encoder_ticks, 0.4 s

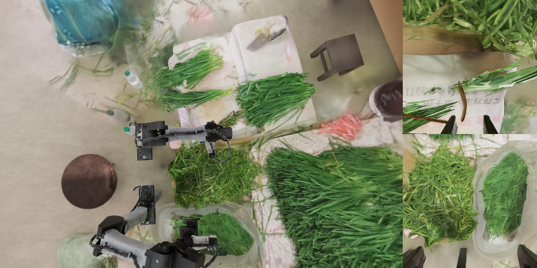R joints -13 78 98 -84 -6 -12, 278 -225 580, 45 -1 -89, -1 -100 0, 93. L joints 0 112 83 -62 0 83, 356 175 335, -2 0 -100, -99 -11 2, 28. Camera 305 109 1439, 2 7 -100, 100 -7 1
1894,2935,3164,1096,1982,1915,93,2046,3324,2992,1339,2049,2997,28

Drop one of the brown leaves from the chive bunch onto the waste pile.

1894,2935,3164,1096,1982,1915,93,2046,3330,2970,1384,2049,2996,27
